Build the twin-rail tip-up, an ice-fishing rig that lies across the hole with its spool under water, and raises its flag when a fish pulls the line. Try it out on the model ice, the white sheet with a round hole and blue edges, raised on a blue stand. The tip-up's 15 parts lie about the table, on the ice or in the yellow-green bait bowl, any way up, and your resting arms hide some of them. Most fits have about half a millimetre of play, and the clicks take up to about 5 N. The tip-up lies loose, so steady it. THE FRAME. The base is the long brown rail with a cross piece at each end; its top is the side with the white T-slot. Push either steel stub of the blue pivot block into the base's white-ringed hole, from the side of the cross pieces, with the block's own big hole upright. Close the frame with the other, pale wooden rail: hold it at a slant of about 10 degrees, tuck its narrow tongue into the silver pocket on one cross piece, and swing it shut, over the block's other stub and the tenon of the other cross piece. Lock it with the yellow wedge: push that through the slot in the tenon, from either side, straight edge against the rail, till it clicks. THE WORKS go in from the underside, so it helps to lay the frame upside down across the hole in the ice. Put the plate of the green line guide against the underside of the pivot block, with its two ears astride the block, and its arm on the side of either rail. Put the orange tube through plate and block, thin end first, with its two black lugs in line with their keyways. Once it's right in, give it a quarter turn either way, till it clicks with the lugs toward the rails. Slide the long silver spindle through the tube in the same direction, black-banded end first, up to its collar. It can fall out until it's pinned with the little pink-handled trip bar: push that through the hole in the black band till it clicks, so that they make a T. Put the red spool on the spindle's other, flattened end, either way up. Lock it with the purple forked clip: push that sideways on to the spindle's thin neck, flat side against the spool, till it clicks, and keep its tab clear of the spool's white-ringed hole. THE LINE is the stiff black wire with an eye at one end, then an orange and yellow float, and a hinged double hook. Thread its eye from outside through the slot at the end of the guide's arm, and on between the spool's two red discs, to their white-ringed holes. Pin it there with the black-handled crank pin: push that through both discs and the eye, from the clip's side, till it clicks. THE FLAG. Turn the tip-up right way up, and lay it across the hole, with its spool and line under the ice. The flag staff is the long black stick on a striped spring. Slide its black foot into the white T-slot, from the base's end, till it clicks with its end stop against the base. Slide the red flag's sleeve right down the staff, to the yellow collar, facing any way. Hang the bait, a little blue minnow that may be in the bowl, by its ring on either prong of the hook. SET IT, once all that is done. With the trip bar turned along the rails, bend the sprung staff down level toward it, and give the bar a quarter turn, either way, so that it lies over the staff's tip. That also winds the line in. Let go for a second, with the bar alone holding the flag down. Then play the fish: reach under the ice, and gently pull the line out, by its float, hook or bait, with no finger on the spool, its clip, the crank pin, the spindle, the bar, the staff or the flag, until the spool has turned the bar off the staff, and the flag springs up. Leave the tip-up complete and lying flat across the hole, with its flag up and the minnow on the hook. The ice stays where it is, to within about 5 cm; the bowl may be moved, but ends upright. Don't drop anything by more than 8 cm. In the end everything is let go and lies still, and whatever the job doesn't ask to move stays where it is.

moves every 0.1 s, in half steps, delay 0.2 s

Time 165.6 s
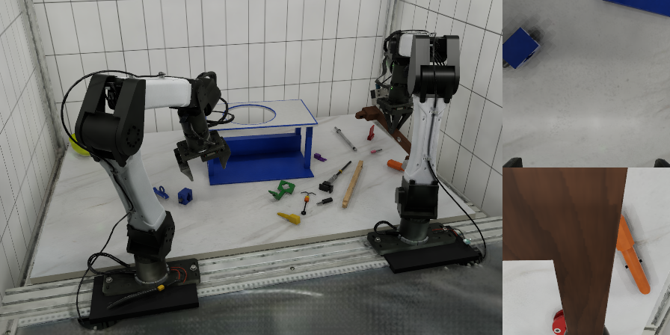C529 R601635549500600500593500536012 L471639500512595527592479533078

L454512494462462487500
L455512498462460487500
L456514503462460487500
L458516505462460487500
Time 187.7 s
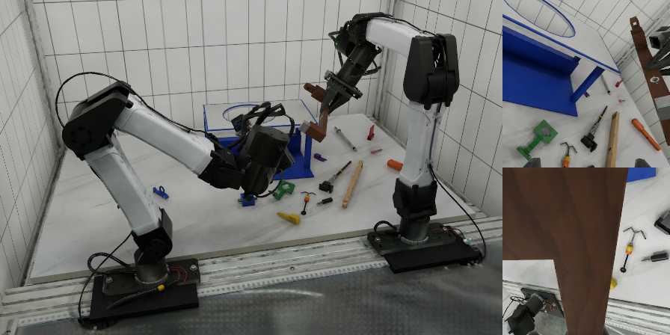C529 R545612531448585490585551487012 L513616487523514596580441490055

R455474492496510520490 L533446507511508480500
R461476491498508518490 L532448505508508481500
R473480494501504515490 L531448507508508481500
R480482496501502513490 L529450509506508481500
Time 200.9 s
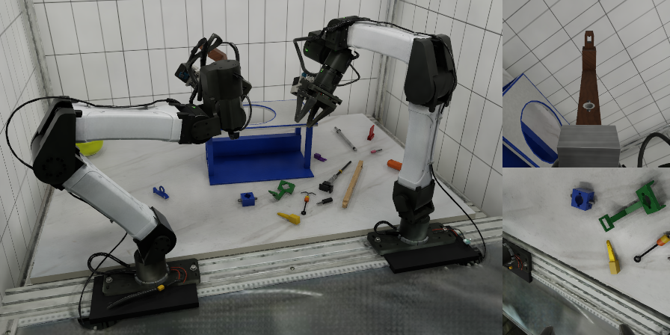C529 R530614513454586476577551538038 L480579501483498599554416507024

R469562485523456487508 L461502499493486513490
R465564484523454487500 L474504498493492511490
R465562490525454487506 L488508499493496511490
R465562492525454487500 L492512500493498511490
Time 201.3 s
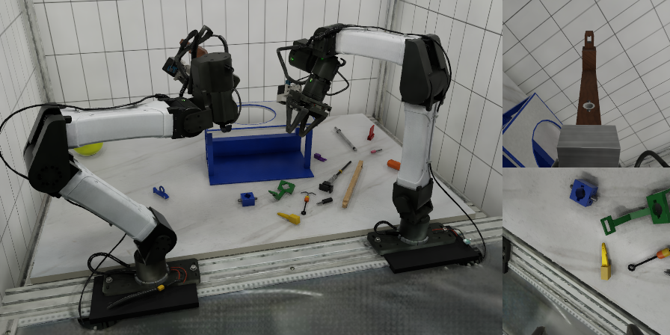C529 R525621510463589475569545556049 L475577501477499597555418512024

R465562492527452488506 L492510500496498509490
R465560492527452488500 L492508500496498507490
R464558496527452490506 L494508501497498505490
R462554498527452490500 L494508501497498505490
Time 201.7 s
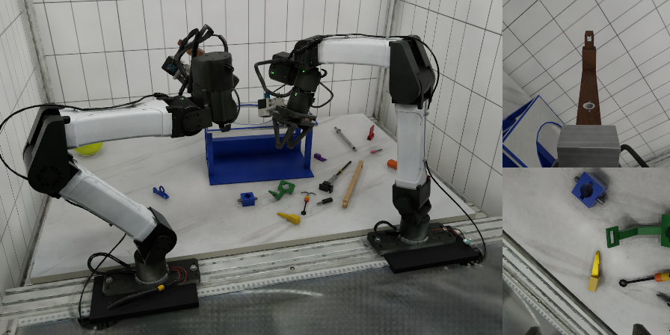C529 R519629507473593475555536575056 L475578501477499597557419513024

R459552501528452492500 L494508501497498505490
R456548503530452492500 L494508501497498505490
R456546504528452492500 L494508501497498505490
R456546506528452492500 L494508501497498505490
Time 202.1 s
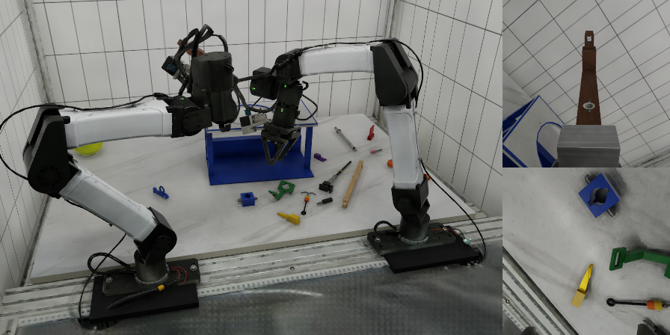C529 R513638505484596478536526590060 L475578501477499597557419513024

R456548506528452492500 L494508499497498505490
R458550505528450492500 L496506499
R457548509526452492500 L498504500
R460542514526456494500
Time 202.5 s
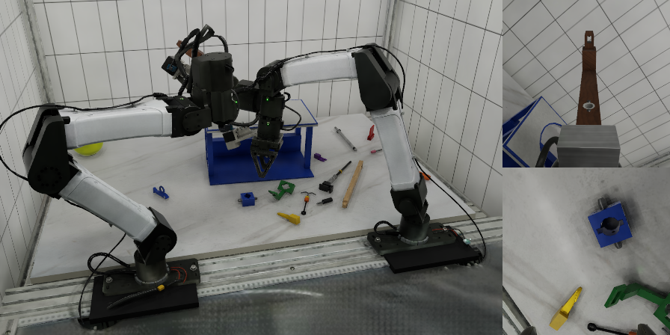C529 R506645504492598485514516598060 L474578501476500597558420514024

R470532516522466495500
R478524518520472494500
R480518518517476496500
R480518516515478495500
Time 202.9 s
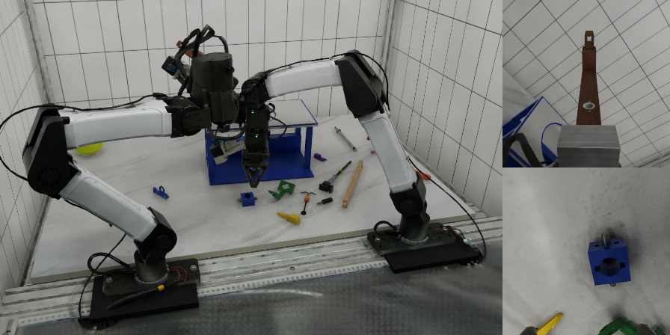C529 R500650505495599491497509600060 L474578501476500597559420514024

R485520511512482492500
R488520510512484492500
R490518508512486494500
R492518508510486492500
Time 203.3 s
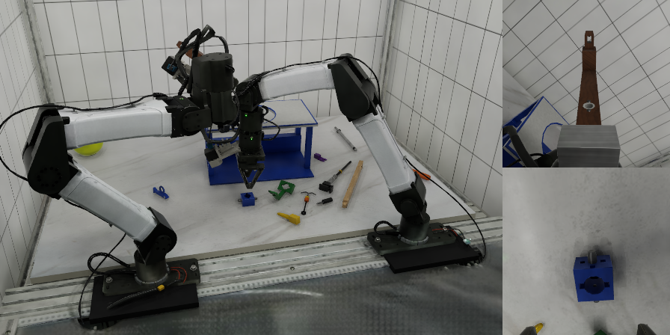C529 R496653508496600495486504599060 L474579501476500597559421514024

R490516508510486494500
R492514506510490494500
R502512500508492494500
R502508498507496495500
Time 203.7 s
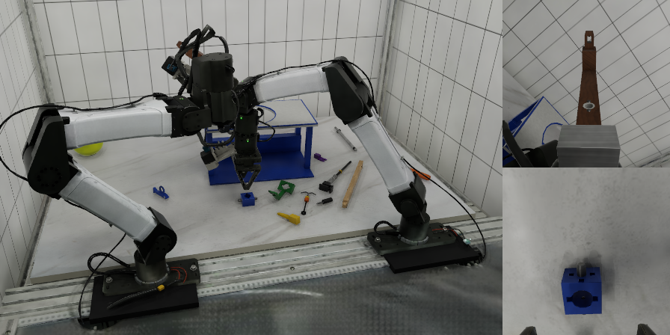C529 R495654510497600497482502598060 L474579501476500597559421514024

R503506497505496495500
R503506497505498495500
R503506497505498495500
R503506497505498495500
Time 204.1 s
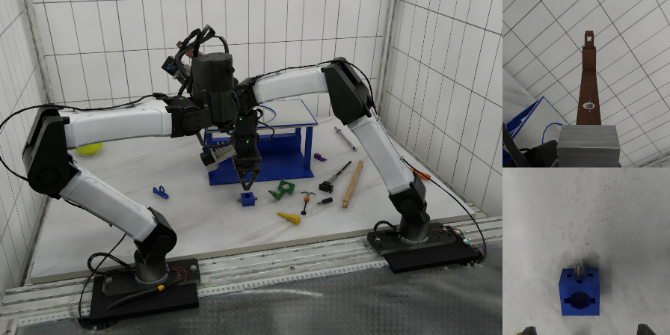C529 R495655510498600498480502598060 L474579501476500597559421514024

R503506497505498495500
R503506497505498495500
R503506497505498495500
R503506497505498495500
R503506497505498495500
R504506499
R504506501
R504506501
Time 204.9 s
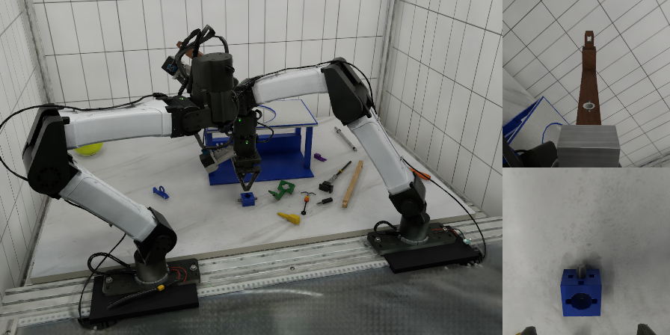C529 R494655509499600500478500598060 L474579501476500597559421514024

R504506501
R504504501
R504504501
R504504501
R504504501
R502504498
R504504499
R504504499
R504504499
R504504499
R502524498
R501540496
R501550494
R499540496
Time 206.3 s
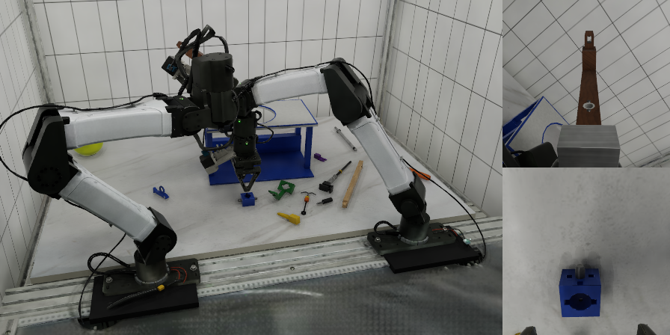C529 R495657509500600500478500598060 L474579501476500597559421514024

R494532499
R491526502
R494528501
R498530500
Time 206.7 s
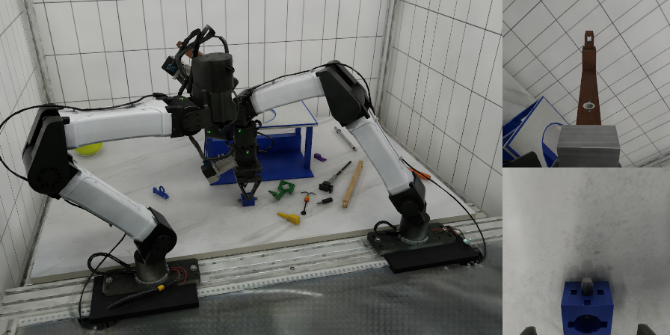C529 R495662509501600500478500598060 L474579501476500597559421514024

R500528500
R498522500
R498522502
R498524500
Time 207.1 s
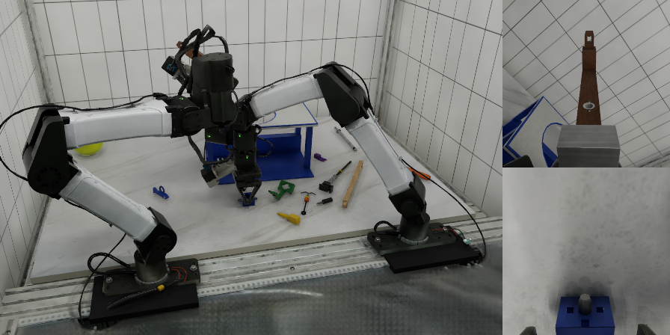C529 R496665509501600500478500598060 L474579501476500597559421514024

R500520500
R500516500
R500510500
R502508498
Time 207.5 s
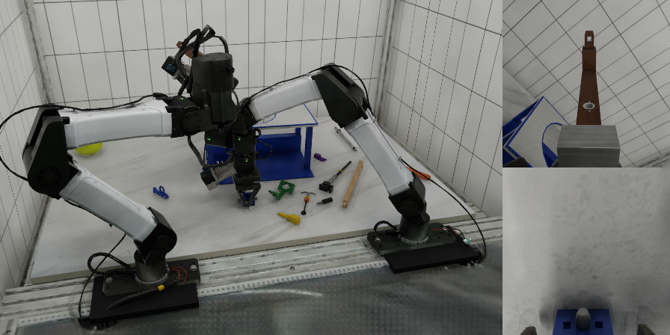C529 R495667509500600500478500598060 L474579501476500597559421514024

R502508498
R502508498
R502508498
R502508498
R502508498
R502508498
R502508498
R502506498
R502504498
hold
R500500500500502500460
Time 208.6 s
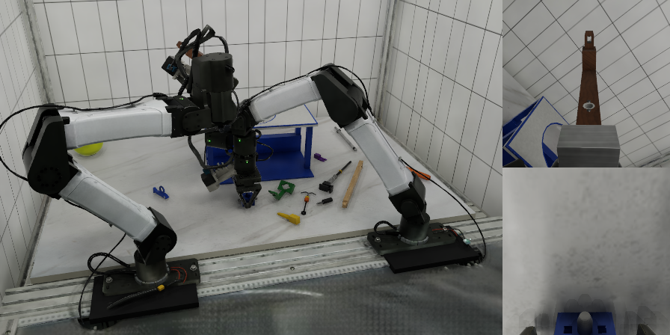C529 R495668509501600500478500598060 L474579501476500597559421514024

R498498500500500500460
R498498500500500500460
R498498502500500500469
R498498502500500500469
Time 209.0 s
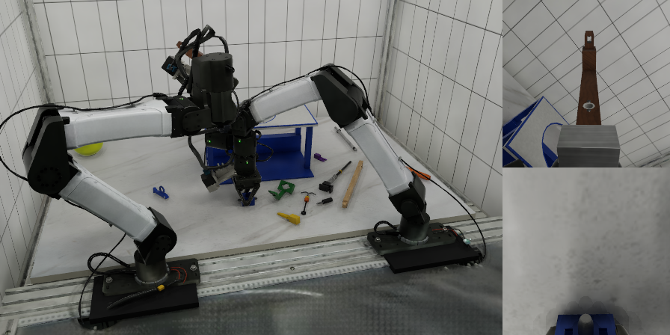C529 R495668509500600500478500598032 L474579501476500597559421514024

R498498502500500500469
R498496502
R496498501
R496496501
R498496502
R498498502
R498496502
R496496501
R498496502
R498498502
R498498502
R498498502
R498496502
R498496502
R498498502
R498498502
R498496502
R498496502
R498496502
R498496502
R498496502
R498498502
R498498502
R498498502
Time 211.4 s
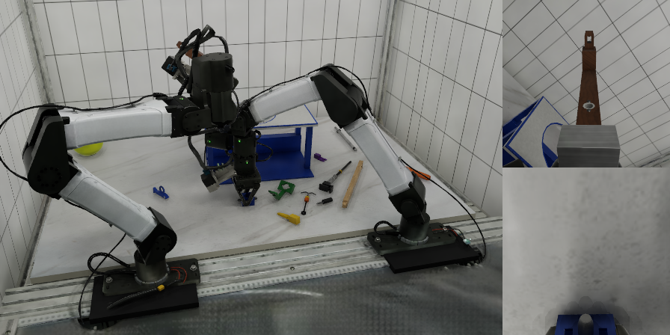C529 R495668509501600500478500598032 L474579501476500597559421514024

hold
R498474502
R498452502
R501426506501504513490
R508408510501506521490
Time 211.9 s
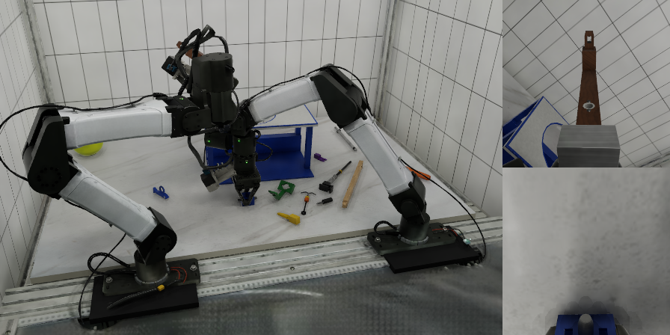C529 R495666509501600500478500598032 L474579501476500597559421514024

R513422507500506518490
R512406511501510531490
R514402520501514541490
R517398524499516549490
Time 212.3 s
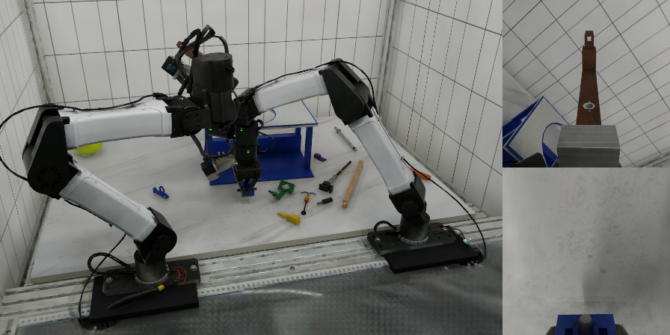C529 R495658510494600502479497598032 L474579501476500597559421514024

R508386530501518558490
R495384530502518564490
R494386527502516564490
R494388525502516564490
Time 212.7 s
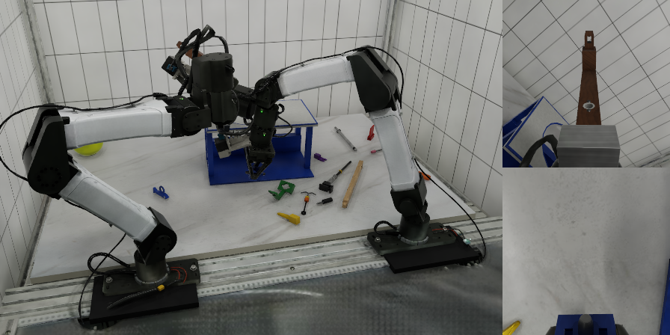C529 R501646513476597503489494599032 L474579501476500597559421514024

R494388527502514564490
R496386528504514564490
R496382528504514564490
R496378526505514567490 L511508505499504506490
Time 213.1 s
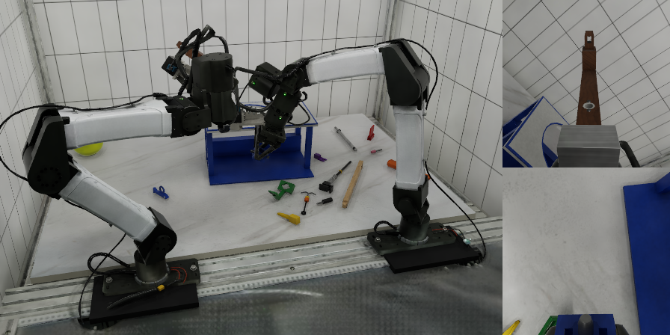C529 R503634518454589507500492600032 L474579501476500597559421514024

R496376526505514567490 L523518509497510512490
R499376524505514567490 L538530515494516519490
R498372526505512567490 L551536518492522527490
R501370525507512567490 L565544521491526533490
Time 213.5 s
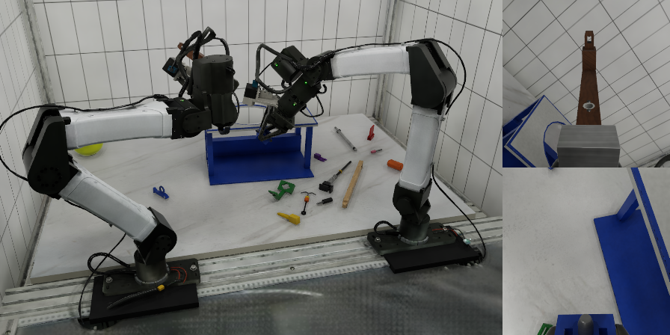C529 R506621522435575513511492599032 L475581501478500598562423514024

R503368525509512568490 L573552523490530537490
R505368522509512568490 L575558521489534539490
R507364522510510566490 L576558519489536539490
R508374518511508562490 L573554514492536537490
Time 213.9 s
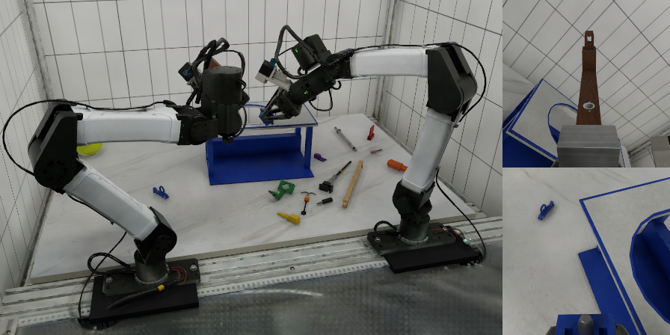C529 R507609526421557521522496597032 L484590504491504599576436510024

R511384515512508558490 L573554514494536538490
R513424505512504546490 L573550512498538536490
R512452501513502536490 L567538511501536531490
R511462498512500527490 L554518506505528522490
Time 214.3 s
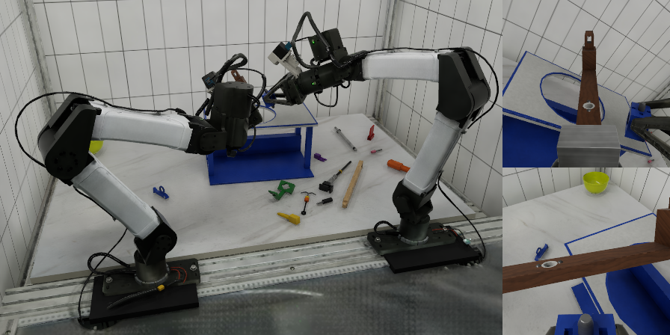C529 R509600530412540527529501596032 L494601506506511599588453499024

R507456497513498523490 L550500505511524515490
R505444497514498522490 L546490506514522511490
R505442497516498522490 L539488507512518509490
R505446497514498520490 L536482506515516507490
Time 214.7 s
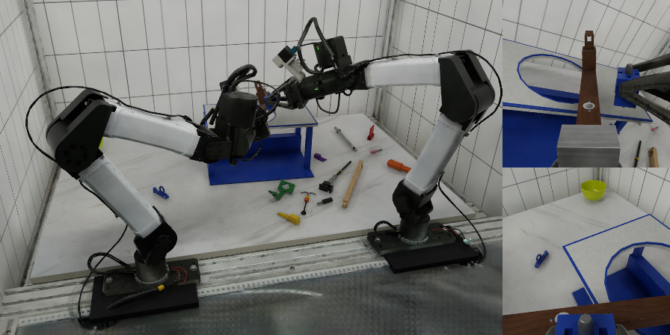C529 R510602530411537527530502595032 L501606507518512598592463488024

R507448495513498517490 L530478505515514505490
R507450495513498517490 L528478504518512504490
R507450495513498517490 L523478505514510503490
R507450495513498517490 L523478505516510504490
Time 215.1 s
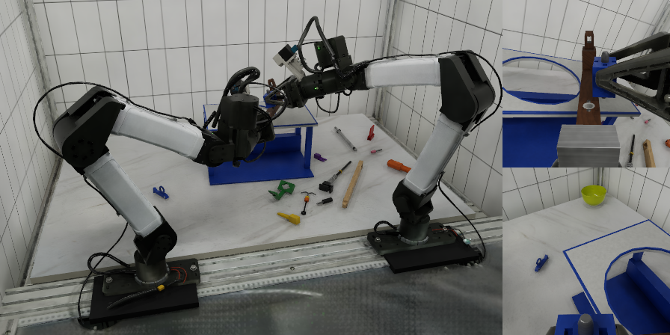C529 R509601530411535527530502595032 L505606508524509597593468480024

R507450495513498517490 L523476505516510502490
R507452495513498517490 L524476503516510502490
R507456497511498515490 L518480502514508501490
R502470498508498510490 L512480501511506498490
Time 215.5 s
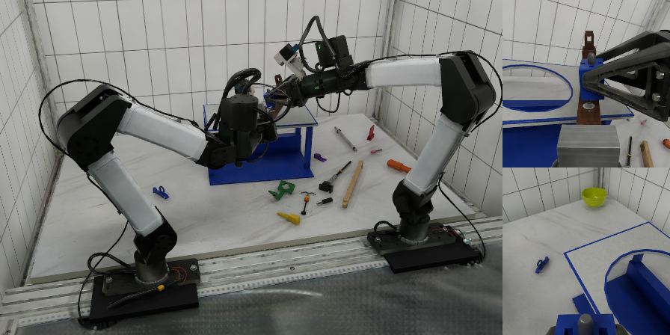C529 R510599529409532527530501596032 L507605508527505596593473475024

R500482500505500505490 L508482502509504498490
R500486500505500505490 L508484502507502497490
R500486500505500505490 L506486501507502497490
R500486500505500505490 L506486501505502497490
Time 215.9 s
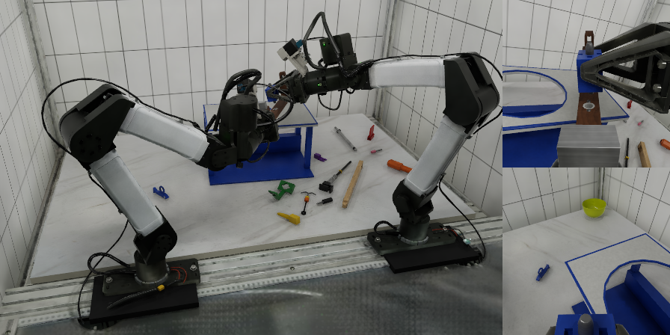C529 R510597529409530527529501596032 L508604508529503596593474473024

R500486500505500505490 L506488501505502497490
R500486500505500505490 L506488501505502497490
R500488500 L506488501505502497490
R500490500 L506488501505502497490
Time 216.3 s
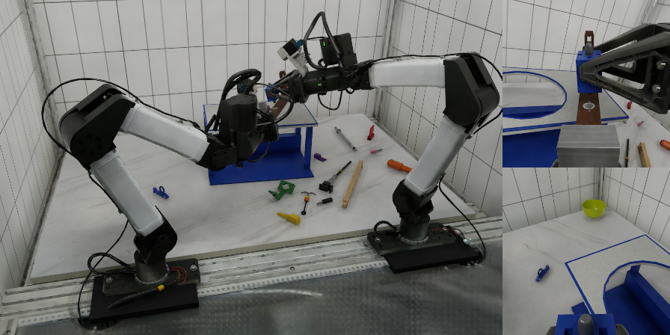C529 R510597529408529528529500596032 L508604508529503596593474473024

R500490500 L506488501505502497490
R500492500 L506488501505502497490
R500492500 L506490501
R500492500 L504492501
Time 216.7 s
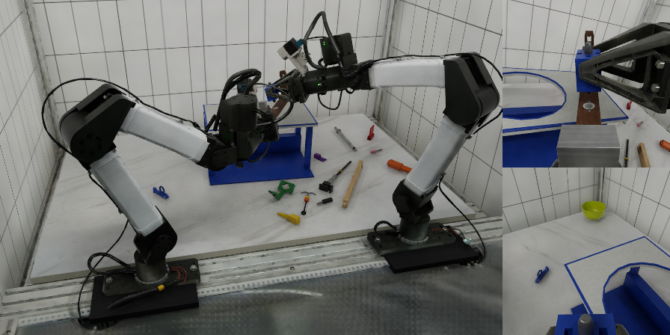C529 R510596529408529528529500596032 L508603508529502596592474472024

R500492500 L502494500
R500492500 L502494500
R500492498 L502496500
R500494498
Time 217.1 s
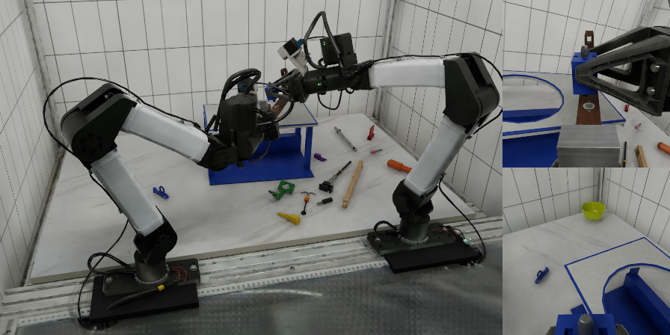C529 R510596530408528528529500596032 L509603508530501595592474471024

R502496498
hold
hold
hold
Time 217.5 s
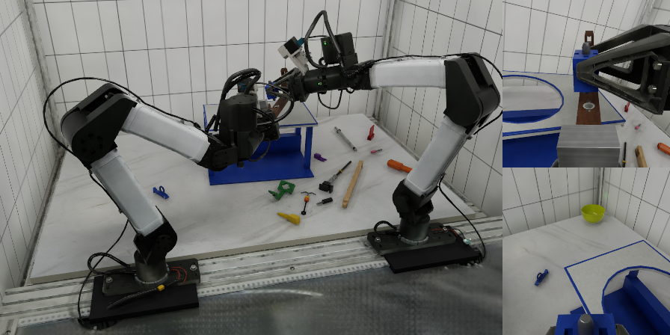C529 R510595529408527528529499596032 L509603509530501595592474471024

R502504498
R504510499
R504510499
R506510499500500502490
R506508499
R504506499
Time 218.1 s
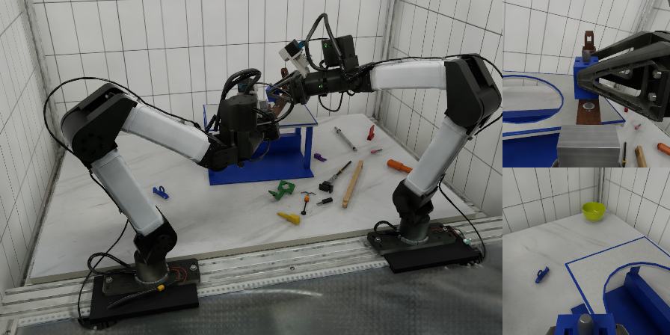C529 R511597529408527528529500596032 L509603509530501595592474471024

hold
hold
R500496502
hold
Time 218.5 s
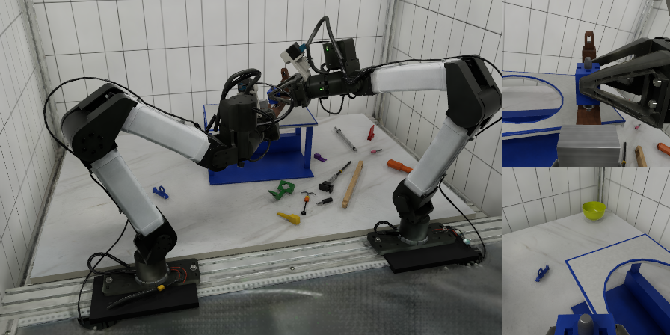C529 R512598529408527528529500596032 L509603509530501595592474471024

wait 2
R502506500
R504510501
R506518499
R506518499
R502510498
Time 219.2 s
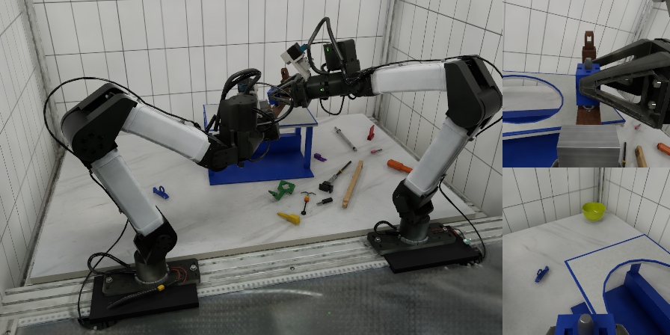C529 R512600529408527528529500596032 L509603509530501595592474471024

hold
hold
hold
hold
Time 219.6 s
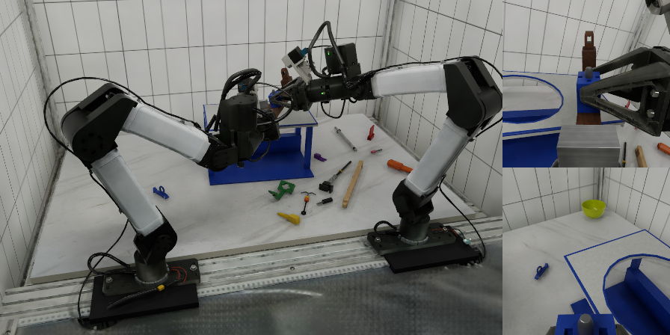C529 R512601529408526528529500596032 L509603509530501595592474471024

hold
R500500500500500502517
R500500500500500500517
R500502500498500500516
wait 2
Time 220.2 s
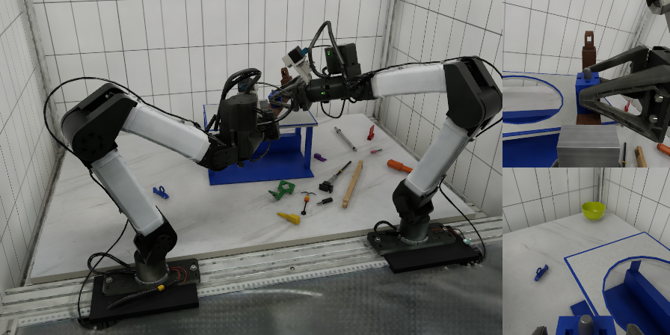C529 R512601529408526528529500596047 L509602509530501595592474471024

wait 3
R513500495
R525496491
R525496491
R525502489
R523512489497498495500
R523518491495498493500
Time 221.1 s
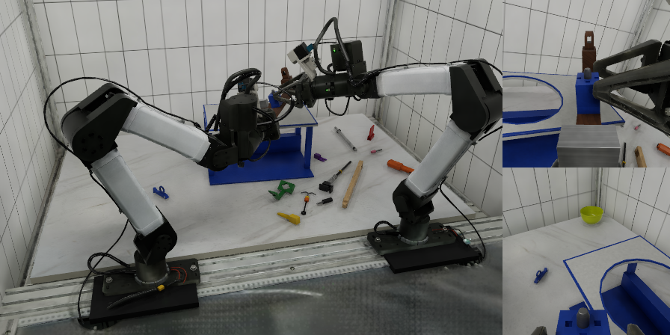C529 R516597528407523529530499596048 L509602509530501595592474471024

R521516490497498493500
R517514489497498493500
R517514489497498493500
R519514490497498493500
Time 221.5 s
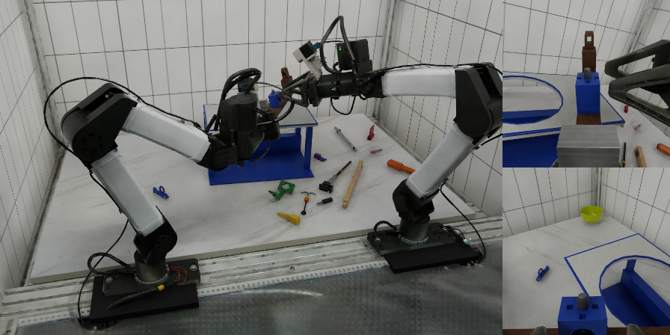C529 R519596527407524529530500595048 L509602509530501595592474471024

R518516492499498494500
R512518492499498494500
R505520495497498493500
R503518497497498495500
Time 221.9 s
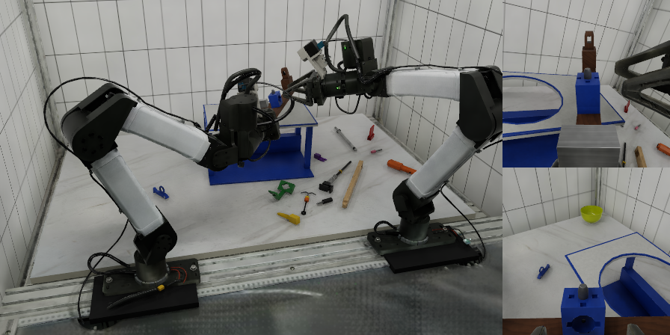C529 R521596526407524529530500595048 L509602509530501595592474471024

R502518498
R502516498
R500516498
R500516498
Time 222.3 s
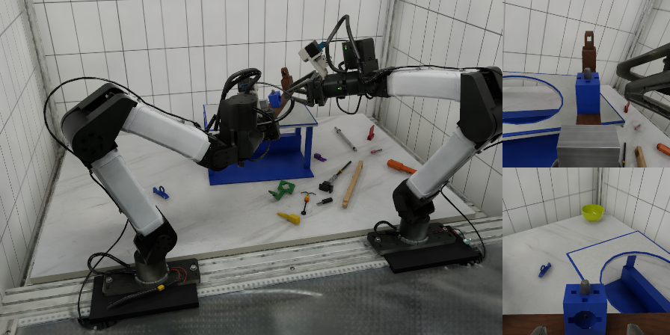C529 R521596526407524528529500596048 L509602509530501595592474471024

R502516498
R502516498
R500514498
R500514498
R502514498
R502512500
R500512498
R500512498
R502512500
R500512498
R500512498
R500514500
R500512500
R502512498
R500512498
R500512498
R502512500
R502514500
R520512494497502493500
R539510490495504493500
R547522492488512489500
R542538495480516487500
R535562500469522483500
